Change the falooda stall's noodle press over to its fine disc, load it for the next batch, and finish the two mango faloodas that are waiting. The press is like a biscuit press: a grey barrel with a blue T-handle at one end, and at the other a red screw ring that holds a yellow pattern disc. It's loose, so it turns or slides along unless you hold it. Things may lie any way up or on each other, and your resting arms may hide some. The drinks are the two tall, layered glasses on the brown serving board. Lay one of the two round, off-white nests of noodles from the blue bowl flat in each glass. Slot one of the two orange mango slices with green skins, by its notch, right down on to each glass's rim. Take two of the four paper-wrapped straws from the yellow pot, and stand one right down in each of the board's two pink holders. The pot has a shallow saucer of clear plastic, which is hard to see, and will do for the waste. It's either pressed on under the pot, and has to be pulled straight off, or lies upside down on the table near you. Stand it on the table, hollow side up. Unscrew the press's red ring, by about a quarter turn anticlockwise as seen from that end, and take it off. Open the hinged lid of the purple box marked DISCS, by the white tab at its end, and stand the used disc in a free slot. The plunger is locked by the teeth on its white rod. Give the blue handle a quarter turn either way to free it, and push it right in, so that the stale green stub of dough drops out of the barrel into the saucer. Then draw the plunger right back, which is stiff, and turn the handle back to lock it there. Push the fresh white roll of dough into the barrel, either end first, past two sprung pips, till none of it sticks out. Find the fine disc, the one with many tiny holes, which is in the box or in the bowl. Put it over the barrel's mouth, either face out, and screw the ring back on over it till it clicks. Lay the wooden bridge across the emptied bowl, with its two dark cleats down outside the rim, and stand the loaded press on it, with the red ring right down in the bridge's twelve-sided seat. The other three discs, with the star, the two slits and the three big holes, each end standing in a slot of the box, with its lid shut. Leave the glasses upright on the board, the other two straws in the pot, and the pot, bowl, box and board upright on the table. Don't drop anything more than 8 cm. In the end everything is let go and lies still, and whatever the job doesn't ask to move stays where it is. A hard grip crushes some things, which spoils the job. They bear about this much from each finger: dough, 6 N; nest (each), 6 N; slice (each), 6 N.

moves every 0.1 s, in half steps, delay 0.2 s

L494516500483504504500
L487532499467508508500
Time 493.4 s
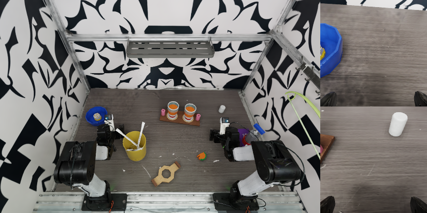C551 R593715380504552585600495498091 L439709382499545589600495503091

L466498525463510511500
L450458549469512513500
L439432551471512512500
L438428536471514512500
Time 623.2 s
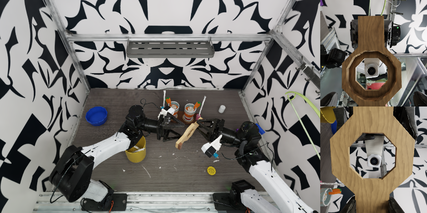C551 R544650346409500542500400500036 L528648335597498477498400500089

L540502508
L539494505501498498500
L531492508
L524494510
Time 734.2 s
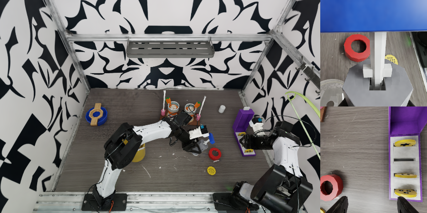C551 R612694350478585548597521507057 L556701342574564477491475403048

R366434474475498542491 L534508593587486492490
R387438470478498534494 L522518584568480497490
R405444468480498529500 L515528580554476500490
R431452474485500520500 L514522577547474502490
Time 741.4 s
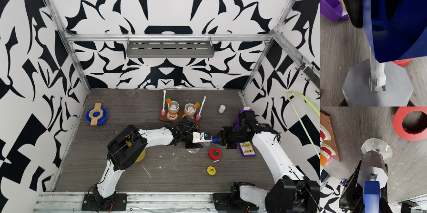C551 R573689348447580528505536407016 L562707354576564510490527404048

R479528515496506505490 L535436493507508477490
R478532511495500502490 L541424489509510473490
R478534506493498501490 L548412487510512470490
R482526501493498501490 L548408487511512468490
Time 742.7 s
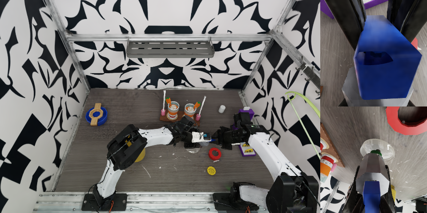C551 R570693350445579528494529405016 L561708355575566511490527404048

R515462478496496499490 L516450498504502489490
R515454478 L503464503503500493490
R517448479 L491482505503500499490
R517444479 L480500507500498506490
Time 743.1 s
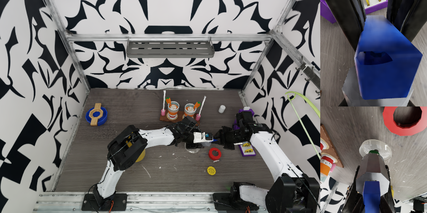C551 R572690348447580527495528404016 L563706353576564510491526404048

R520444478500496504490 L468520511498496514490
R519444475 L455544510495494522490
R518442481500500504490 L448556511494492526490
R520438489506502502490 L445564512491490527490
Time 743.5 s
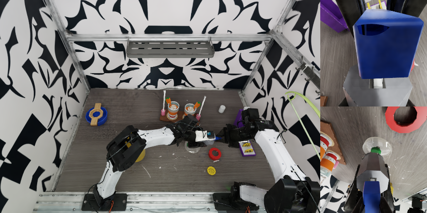C551 R575684348447580527496529405016 L565701353579561510492527404048

R514448493 L445564512491490527490
R506460496 L444566512491492529490
R501468496506498502490 L444566510491492529490
R503470499506498502490 L444566510491492529490
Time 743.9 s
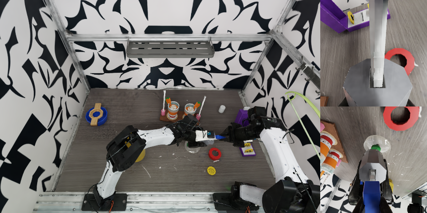C551 R578680346447580527494529404016 L565701353579560511492528404048

R503470499506498502490 L444566512491492529490
R500470500506498502490 L444568512491492529490
R498476499 L447564509491492527490
R496486499 L454564501490490526490
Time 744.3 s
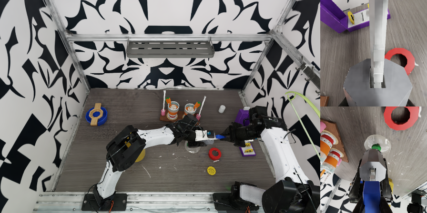C551 R578678346447580528494530405016 L565700354579560511491528404048

R498494495 L459562494488490525490
R496496494 L461562491488490525490
R496498494 L463562491488490525490
R495498496 L463564491488490525490
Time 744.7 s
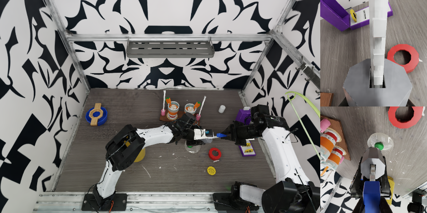C551 R579676347447579529495532405016 L564700356579561511491529405048

R497498497 L462564493488490525490
R497498497 L462564493488490523490
R497496497 L453574494486488529490
R500494496 L445588493484486535490
R501492498502500501490 L442594494483486536490
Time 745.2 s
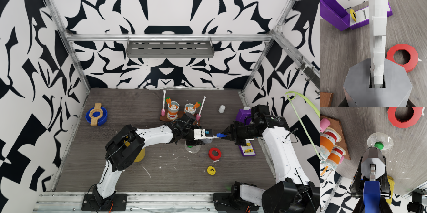C551 R578676347447579529495531405016 L563700355578561511491529405048

R503492499 L437602496482484538490
R500494500 L438602494482484538490
R500494500 L439600495482484538490
R500494500 L439600495482484538490
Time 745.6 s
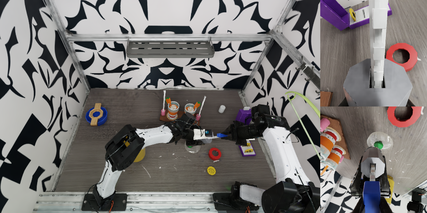C551 R579675346447579529495531405016 L563700355578561511490529405048

R500494500 L439600495482484538490
R500494500 L439600495482484538490
R500494500 L439600495482484538490
R500494500 L439600495482484538490
R500494500 L439600495482484538490
R503492499503502499490 L431612496480482544490
R503490499 L421622494481480548490
R504488500 L416630494477480551490
R504486500504502500490 L410636494476478553490
R504486500 L410638494476478553490
R504488501 L412638495476478553490
R504488501 L411638496476478553490
R504488500 L411638496476478553490
R504488501 L412638495476478553490
R504488501 L412638495476478553490
R504488500 L411638496476478553490
R504488500 L411638496476478553490
R502492501528468485490 L427620494479482546490
R499494504550432473490 L443600492483486536490
R497500503561416466490 L454586492485488531490
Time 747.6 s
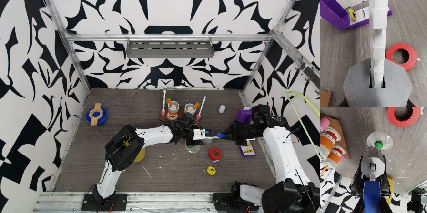C551 R579675346447579529496532405016 L563700355578561511490529405048

R497504503564410465490 L464572492488490525490
R495508502561412466490 L473558491489492522490
R493514501558412467490 L482546491491494516490
R493516501558412467490 L484542491492494514490
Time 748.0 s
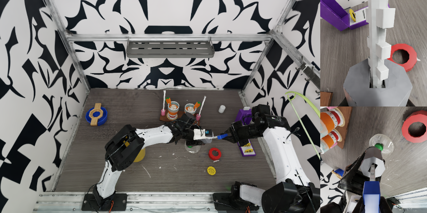C551 R578675346447579530534552422016 L563700355579561511490529405048

R493516501558410467490 L487536490495496513490
R493518501558410467490 L489532491495496513490
R493520501558410467490 L491528490496496511490
R493522501551422471490 L494524489496496509490
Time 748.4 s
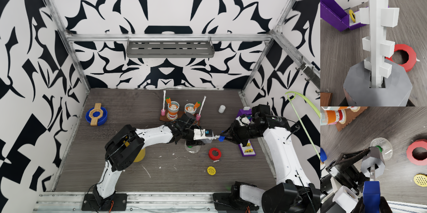C551 R578674346447579530568561459016 L563700355579561510490529405048

R491524501542432476490 L496520490497498507490
R493524501526454483490 L496520490497498507490
R493524501515470489490 L496520490494496509490
R493524501507482494514 L496520490494496509490
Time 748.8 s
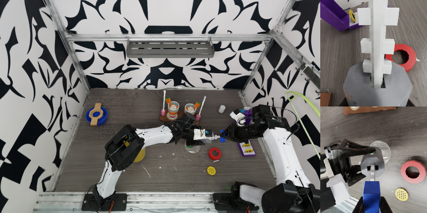C551 R578674346446579530583556501016 L563700355579561510490529405048

R494524500501490496500 L496520488494496509490
R494524500499492497500 L496520488494496509490
R500528504497496497488 L504512484
R500524504497498497488 L505510487
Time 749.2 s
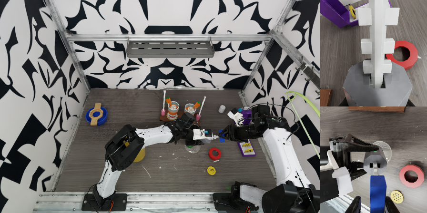C551 R577674346445578530583554511028 L562701355577563511491528404048

R499516504498498499493 L507506488
R495508502 L507502494
R496506500 L509500495
R496502500 L511498494
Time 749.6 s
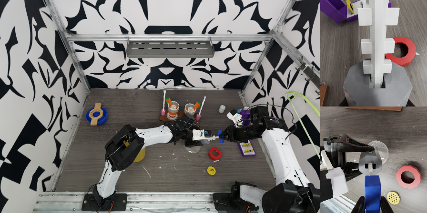C551 R577677346447580530585552512018 L561703355575565511491526404048

R493504484492496503515 L511496494
R489506470488492504515 L511496494501504496490
R506484464490492503508 L509496495501504496490
R528460464491496501500 L507492499502504494490
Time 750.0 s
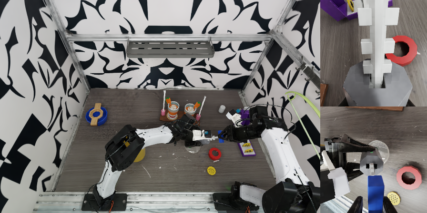C551 R577677346446579528584552513028 L561703355574566512493526404048

R544438472496504500500 L506492502504504495490
R555424488502510501500 L499496508
R543446494505508498500 L494504504
R528474494501504496500 L492504503
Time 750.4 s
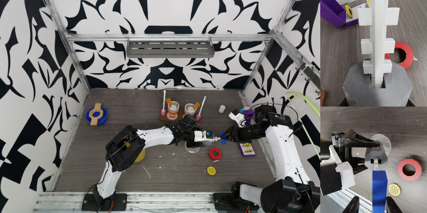C551 R580671343444579526583554514032 L563702353577563511491527404048

R516496491498502495500 L492502503
R519500497499504493500 L495500502
R521500502499506491500 L496500500
R522500505499506491500
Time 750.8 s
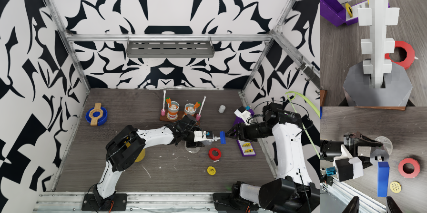C551 R581666342443577527582556514032 L563703354576564511491527404048

R520500504499506491500
R516500502499504491500
R513502501500502494500
R506502500
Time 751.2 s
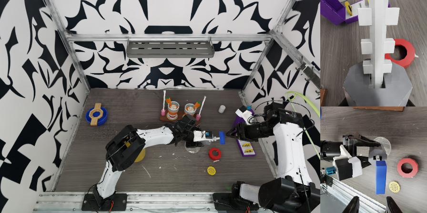C551 R583666342444578528583555513032 L562703354576564511491527404048

R504502500
hold
hold
hold
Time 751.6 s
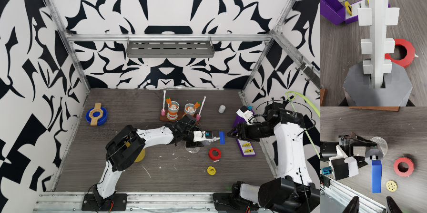C551 R584666342446579528584553512032 L562703354576564511491527404048

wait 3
R512478518506504491500
R524456536512506481500
R546416579531512467500 L497502497497500501490
R559394610542516459500 L492508493494500504490
R565420638545520458500 L491490484483498504490
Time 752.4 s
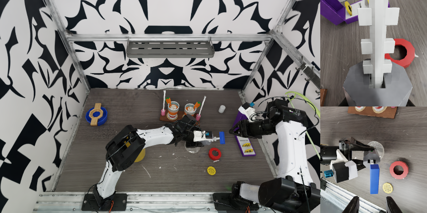C551 R587661346451581533587547514032 L562703354576564511491527404048

R567454654543524457500 L491470475473496502490
R566500662536530463500 L480474468448488505490
R566516669538534464500 L474472468429480506490
R564520672545540469509 L467474465415472509490
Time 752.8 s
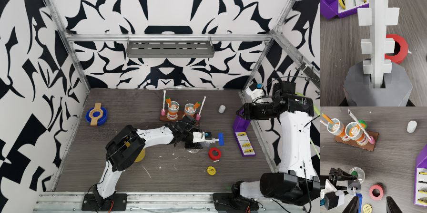C551 R595650364471580553596525515032 L560705351573568506490518402048

R563520676549542470509 L461480458406468514490
R557512678561548473510 L460484449402466519490
R553502679568552476506 L462482446399466520490
R538506662572554482509 L462480446399466522490
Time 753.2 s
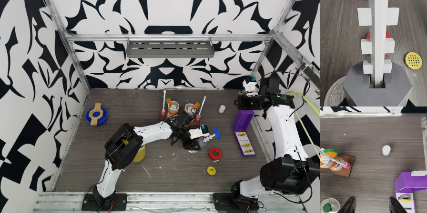C551 R603659386492575566600508503041 L555704347570571489504481402048

R526506649574556487507 L461478448397464525490
R514512616572552492506 L463476448396464529490
R506510591570548498500 L464474449395464531490
R502526565559540502500 L466472450394464533490
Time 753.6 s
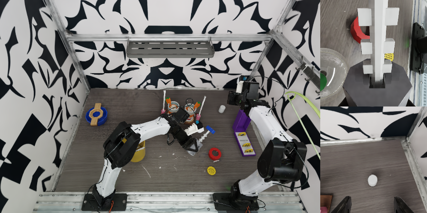C551 R606670407514558580599498484052 L549700341567568470524442422048

R498540549548532504500 L465468453393464535490
R497572533531524504500 L468458457393464535490
R497596523516518502500 L471452460393464537490
R499592513507512503500 L473446465394466537490
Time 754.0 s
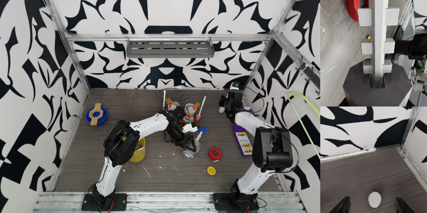C551 R605683415528544585595500469053 L544696336566559453545419461048

R500582506506510502500 L476442469392466538490
R499554502506506502500 L477438476392468538490
R497540501507506503500 L480436481391468540490
R497518503508506501500 L483440489392468538490
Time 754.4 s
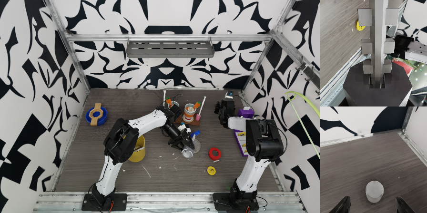C551 R605701416532548582594498465053 L541689333567545442560420507048

R496504505510504502500 L485444494392468538490
R496496505510504502500 L488464502392470538490
R496496505510504502500 L493480508394472539490
R495498502510504502500 L493504512399476537490
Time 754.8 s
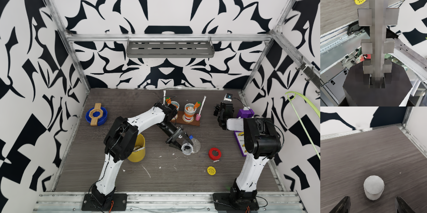C551 R605705415532548582594498465053 L538681333572529436566442547048

R495498502508504501500 L493518512406478535490
R496500500506504502500 L492518510422482529490
L493516506436486526490
L494506500451490519490
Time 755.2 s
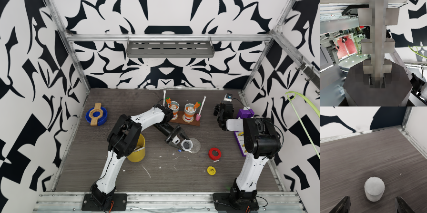C551 R605705416532546582593499464053 L537683336576515436565474571048

L497502497462492515490
L495500496467494513490
L497500497472496510490
L497496497477496508490
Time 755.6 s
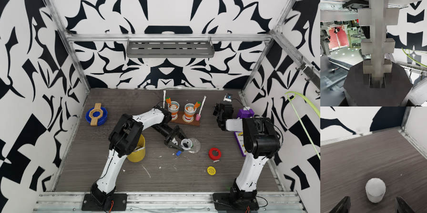C551 R605705416533545583593500463053 L537685336577511437563488576048

L496496499477496508490
L498498499480496507490
L498500499484498507490
L499500497490498504490
